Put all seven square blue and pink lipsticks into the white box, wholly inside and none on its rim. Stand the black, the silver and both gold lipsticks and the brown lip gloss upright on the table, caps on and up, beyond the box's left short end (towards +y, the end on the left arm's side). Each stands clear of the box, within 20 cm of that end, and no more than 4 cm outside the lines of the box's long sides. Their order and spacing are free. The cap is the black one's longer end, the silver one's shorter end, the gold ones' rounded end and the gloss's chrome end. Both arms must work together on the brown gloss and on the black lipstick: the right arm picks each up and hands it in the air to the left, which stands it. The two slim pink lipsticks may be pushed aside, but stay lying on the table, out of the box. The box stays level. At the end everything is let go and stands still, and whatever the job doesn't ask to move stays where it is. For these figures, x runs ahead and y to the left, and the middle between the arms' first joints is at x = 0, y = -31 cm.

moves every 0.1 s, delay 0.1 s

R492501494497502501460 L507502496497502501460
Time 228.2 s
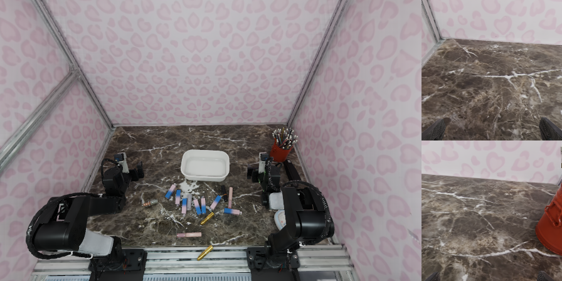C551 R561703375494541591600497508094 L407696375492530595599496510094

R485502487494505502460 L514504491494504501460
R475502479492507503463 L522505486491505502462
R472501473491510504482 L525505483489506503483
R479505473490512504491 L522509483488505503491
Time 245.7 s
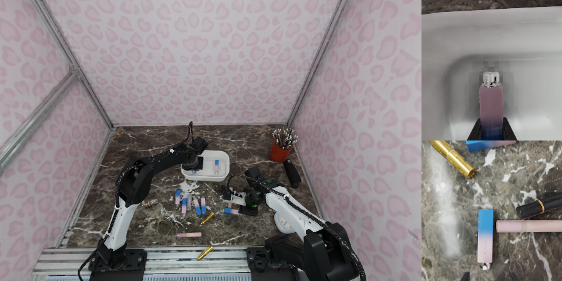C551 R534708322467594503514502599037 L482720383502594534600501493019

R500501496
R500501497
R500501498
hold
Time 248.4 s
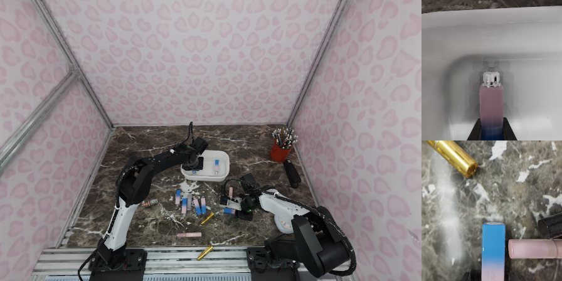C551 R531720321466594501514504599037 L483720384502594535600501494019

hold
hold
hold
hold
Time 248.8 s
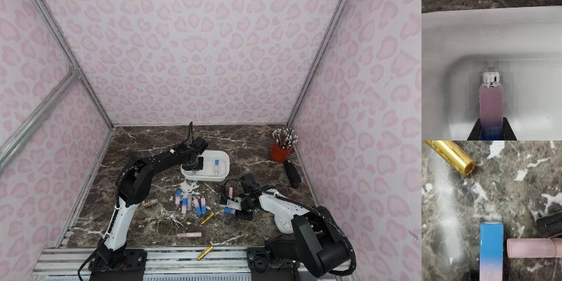C551 R531720321466594501514504599037 L483720384502594535600501494019

hold
R500499500500500500462 L500500500500500500520
R500499500500500500462 L500500500500500500520
R500499500500500500482 L500500500500500500517
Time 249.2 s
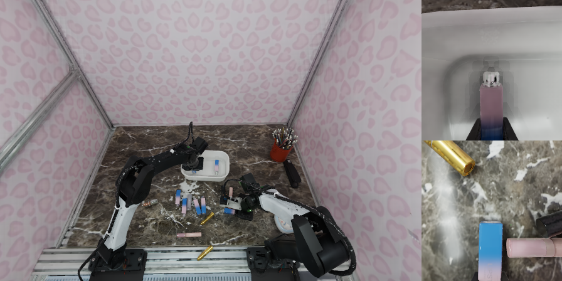C551 R531720321467594501515504599019 L483720384502594535600501494028

R499499500500500500482
R499499500500500500482
hold
L500491500
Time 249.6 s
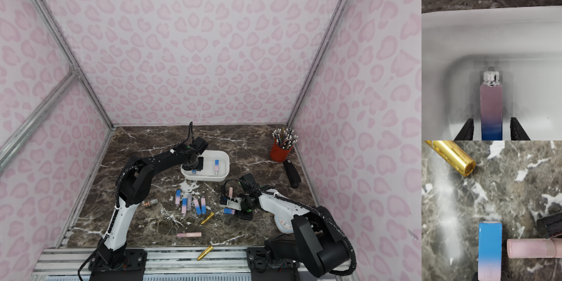C551 R531720321467594501514504599019 L483720384502594535600501494037

L500483500
L500468500
L502453503
L503455504503500498500
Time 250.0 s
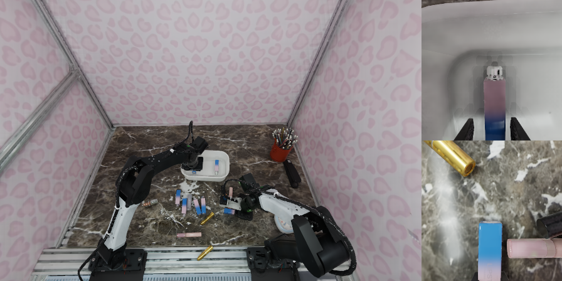C551 R531720321467594501515504599019 L482718383500595533600502494037

L502451500504502497500
L500447495504504497500
L502443496505505497500
L505438489507507495500
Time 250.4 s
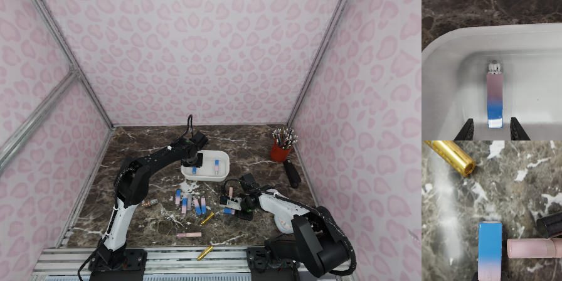C551 R531720321467594501515504599019 L482709382500595533600502493037

L505440480508508495500
L504449475506508496500
L503460468506508496500
L503469465506508496500
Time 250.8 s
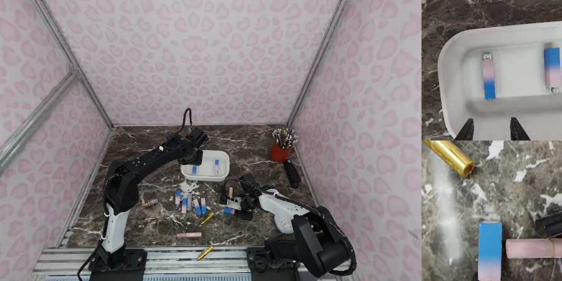C551 R531719321467594502515504599019 L483695376506592538599499486037

L501476465505507497500
L505475468507507495500
L507475468509506494500
L505478470509506494500
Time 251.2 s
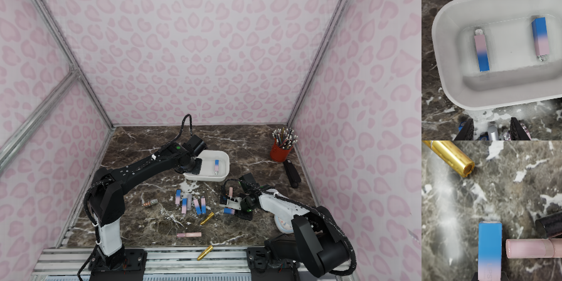C551 R531719321467594502515504599019 L483692363509592538598499479037

R500492501 L506480469509505494500
R500485501 L507482469510505493500
R500481501 L506485471509504494500
R495475508 L506487470509504493500
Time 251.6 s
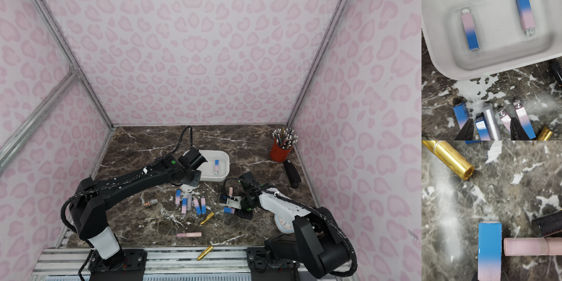C551 R530716323466594502515503599019 L484691347514590540595499469037

R492472513 L507488470509503492500
R490473516 L506490471509503492500
R488478519497499499490 L507490472508503492500
R487483519496499498490 L507490475508502492500
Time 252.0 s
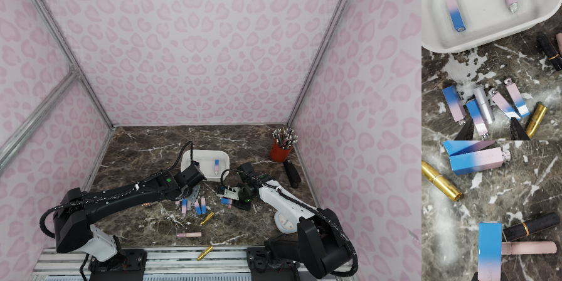C551 R527706329465594505514500599019 L485692336518588543593499463037

R485483523496499498490 L507492473508502492500
R490489516497499498490 L506491483507500493500
R490490517497499499490 L505491484507500493500
R488490519497499498490 L506492483507501492500
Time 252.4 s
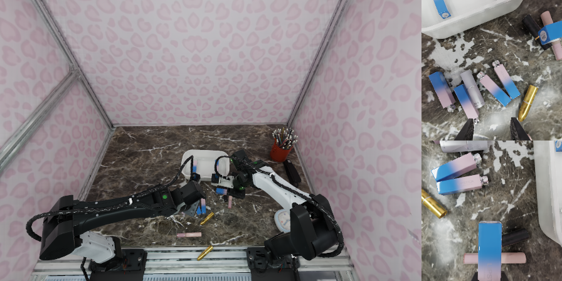C551 R522699338465594504513501599019 L486694325523586545590498457037

R483487526497499499490 L504495476507502492500
R487491520 L505493482506501493500
R488493519 L506492484506501492500
R487493521497499498490 L507494483506501492500
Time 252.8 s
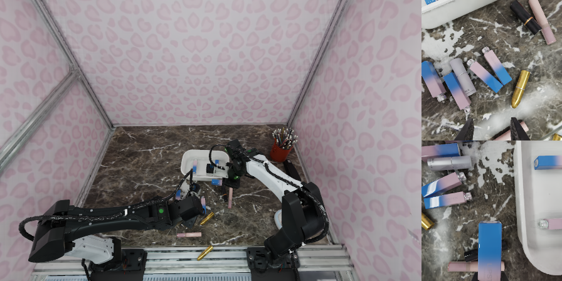C551 R516694346465594503512501599019 L486696316527584547588498453037

R482490528497499499490 L505497478506502492500
R480492532 L507497474507503492500
R482495531497499499490 L507497475507502491500
R484498526497499498490 L506496479506501491500
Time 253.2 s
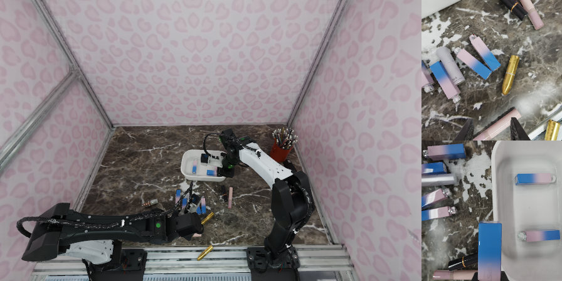C551 R509689358465594504511500599019 L486700306531582548584500446037

R483503527496499498490 L506496479506502491500
R482508527496498498490 L507496478506502490500
R486511523497498498490 L507495482506502491500
R487521521497498498490 L507496481506502491500
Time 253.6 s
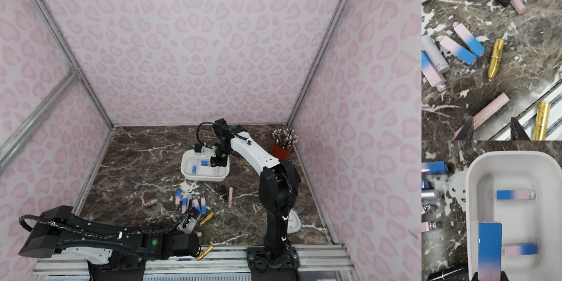C551 R503688368465594503510500600019 L486703297536579549581500441037

R488528520497498498490 L508497480506502490500
R490524516498498499490 L507496485505501491500
R492531513498498499490 L506498485505502492500
R493535511 L507499483506503492500
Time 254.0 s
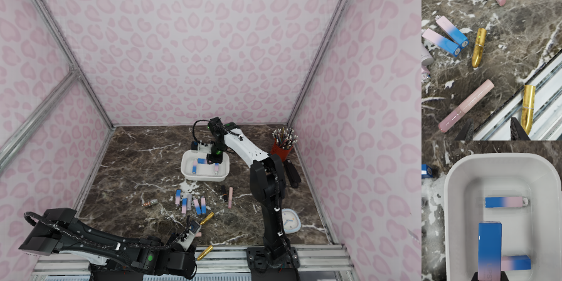C551 R500694374466594500509503600019 L487704290543575550577499436037

R493539512500497500490 L506503480506504492500
R494543510501496500490 L507503478506505493500
R496536505500496500490 L507499489505502493500
R498533503500496500490 L508497491505502492500
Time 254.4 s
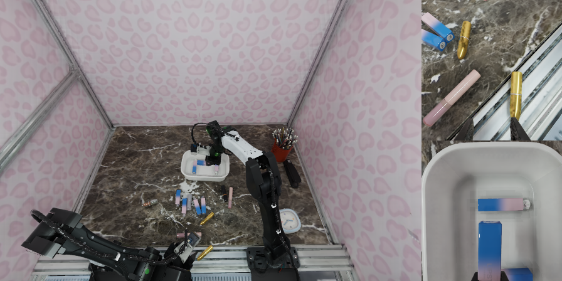C551 R499704376467594499508504600019 L488708281549571550571501429037

R498530503500496500490 L506497492505502492500
R499530501500497500490 L505498491504503493500
R500530499499497500490 L506497492504503494500
R500528499 L507496494504502494500
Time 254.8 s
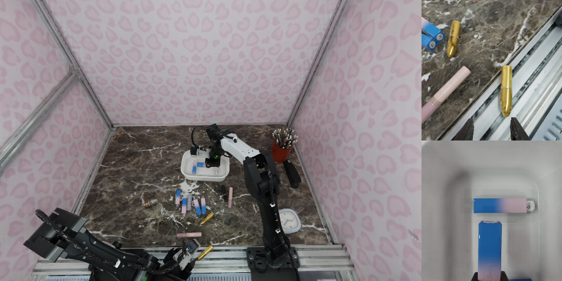C551 R498709377467594500507503600019 L488709278554567550568501426037

R499526499 L506496494504503495500
R500524499 L505496495504503495500
R500524498 L505496496504503495500
R500524498 L505496495504503496500
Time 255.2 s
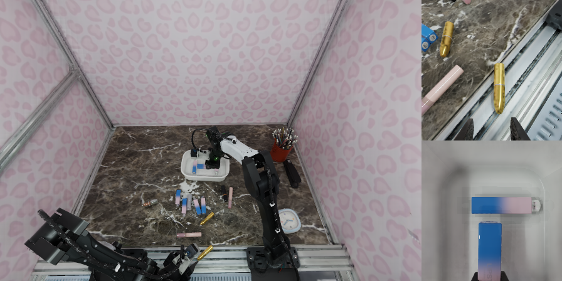C551 R498712377466594501507502600019 L488710275557565550565501424037

R501525497 L505497495504503496500
R501522496498497500490 L505495497503502496500
R501519496498497500490 L504495500503501497500
R501516497 L504494501502500497500
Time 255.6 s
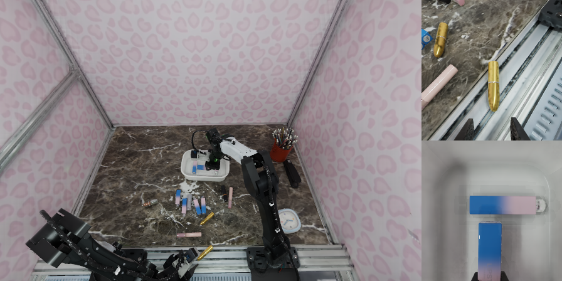C551 R498714378466594501506502600019 L489710274560563549563501422037

R501515497 L503494501502500497500
R501515496 L503495501502500498500
R501514496 L503495501
R501509497 L502496501
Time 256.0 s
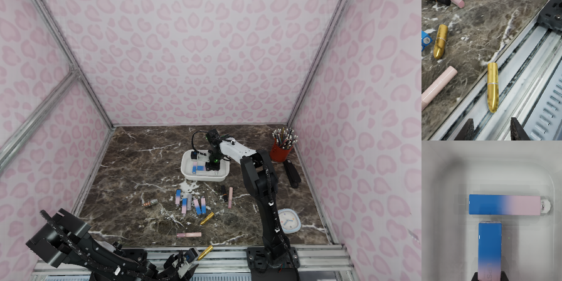C551 R498717377467594500505502600019 L489710274560562550563501422037

R500502499 L502496501
R499498501 L502497500
R499498501 L501498500
L501498500
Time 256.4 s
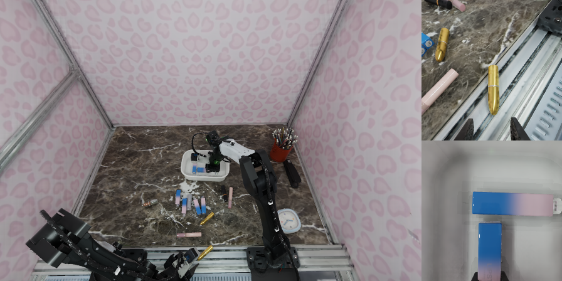C551 R498719376467594498504503600019 L489709274561561551563502422037

hold
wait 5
L508503505
L515507510
L518514511
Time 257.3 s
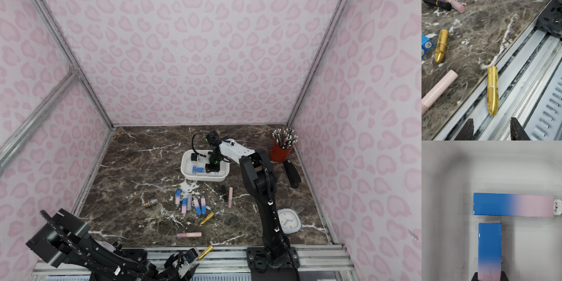C551 R498718376466594498504503600019 L490709275561561551563502422037

L516520509499501500500
L513519503
L509518500497502500500
L506518500497502500500
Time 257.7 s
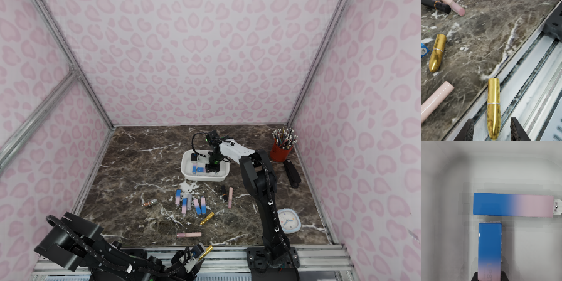C551 R498718376466594498504503600019 L495713278561559552564502423037

L503518500
L501518500
L500514499
L499514499
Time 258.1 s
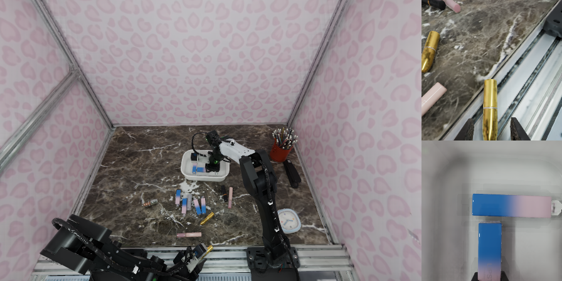C551 R498718377466594498504503600019 L496716278562559552564501423037

L498515500
L497518500499501503500
L497516500499501503500
L497513500499501503500
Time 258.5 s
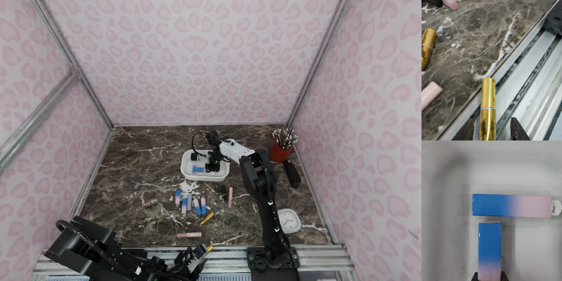C551 R498718377466594498504503600019 L497718278562559551563501423037

L497509500
L497509500
L496510500499501503500
L496510500499501503500
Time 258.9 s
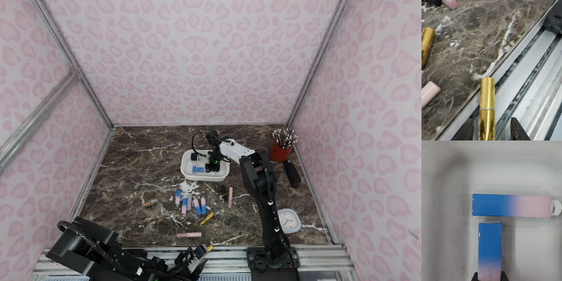C551 R498718377466594498504503600019 L497718278562559551563501423037

L496509501
L497506501
L499502500
hold
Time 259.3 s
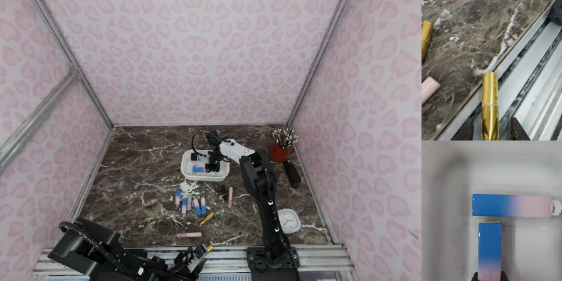C551 R498718377466594498504503600019 L496720279561561551563502422037

hold
hold
hold
R500500500500500500519 L500500500500500500463
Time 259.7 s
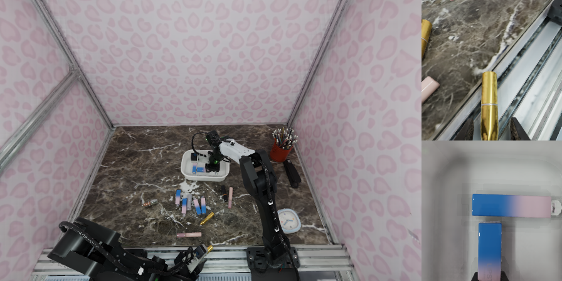C551 R498718377466594498504503600019 L496720278561561550563502422037

R500500500500500499519 L500500500500500500463
R500500500500500500516 L500500500500500500484
L500500500500499500484
R502501499 L500500500500499500484
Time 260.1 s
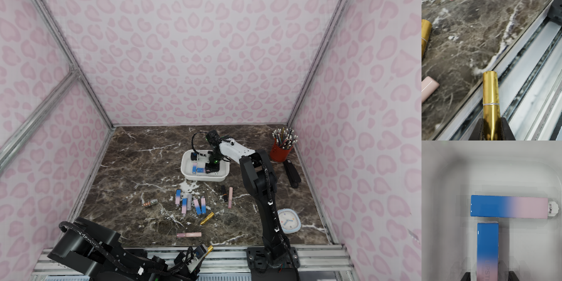C551 R498718377466594499504503600036 L496720278561561550563501422017

R501501498
R501501498 L500490501
R501501498 L500479501
R501501498 L496467509496495498490
R501502498 L496457516491491495490
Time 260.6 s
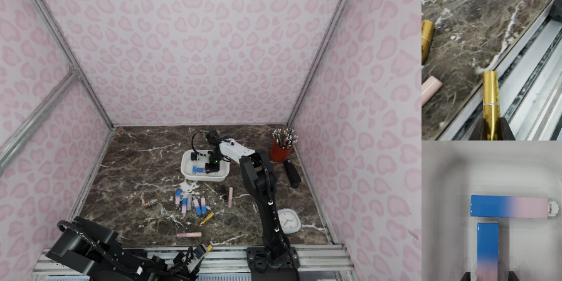C551 R498718377466594499504503600036 L495717279560562551563502422017

R501502498 L496466515491492495490
R501501498 L492474519489490497490
L487480523487489498490
L489481522488490497490
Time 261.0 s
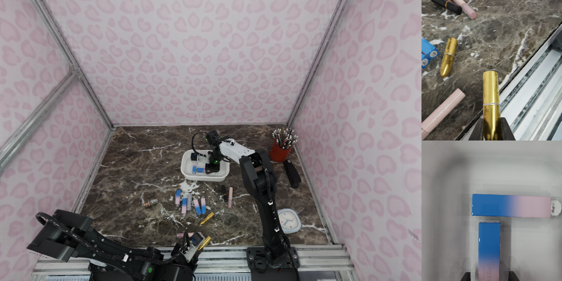C551 R498718377466594498504503600036 L493709285558563551570493429017

L490477524486489494490
L490479525485489494490
L491481522487490495490
L491480523486490494490
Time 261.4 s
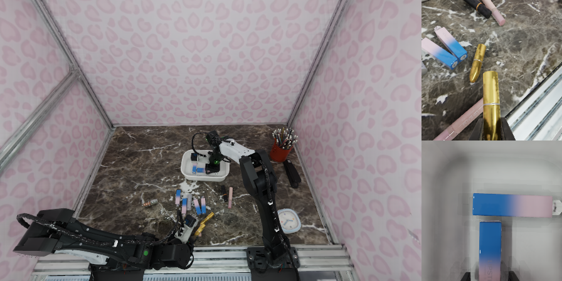C551 R498718377466594498504503600036 L489704296553568552579483441017

L490481525485490493490
L492482524486490493490
L492481524486490493490
L492481524485491492490
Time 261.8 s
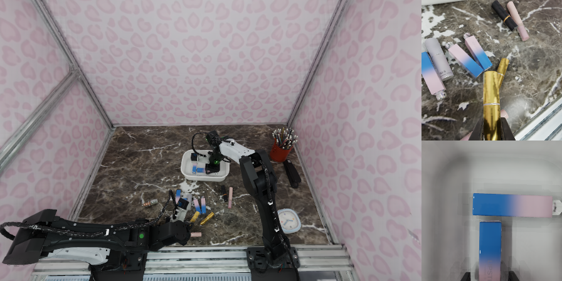C551 R498718377466594498504503600036 L484700306548572550585473455017

L493482522487492492490
L493481524487491491490
L493481525486491491490
L495482523487492492490
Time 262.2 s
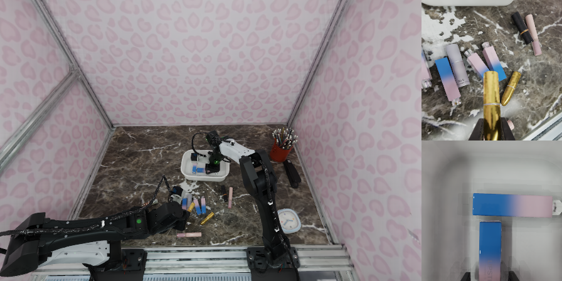C551 R498718377466594498504503600036 L480698316545576546589465471017

L494482525487491491490
L494484525485492492490
L495486523487492493490
L494485525487492492490
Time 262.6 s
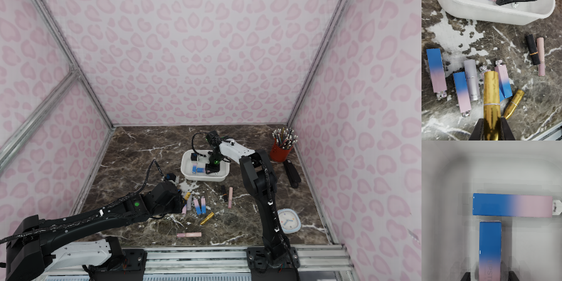C551 R498718377466594498504503600036 L475694327543579543590457489017

L494486525486491491490
L495486523488492492490
L494485526488491492490
L494485527486491491490
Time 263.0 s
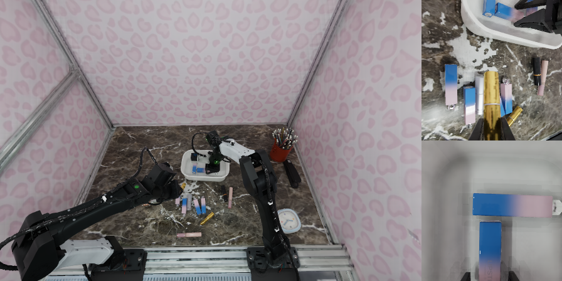C551 R498718377466594498504503600036 L471692338542582539588453505017

L494486525488491492490
L493487527488490491490
L493487526486490491490
L495487524488491492490
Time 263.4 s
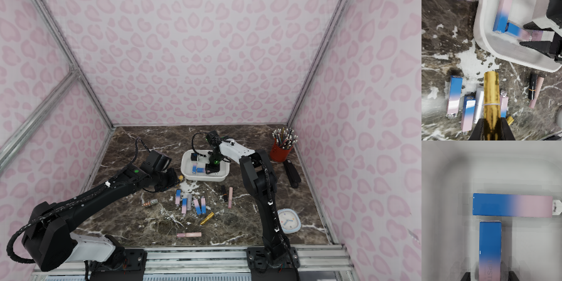C551 R498718377466594498504503600036 L467691348542584533584450522017

L493487527487490492490
L492488526486489491490
L493490522488491492490
R500490500 L491491525487489492490
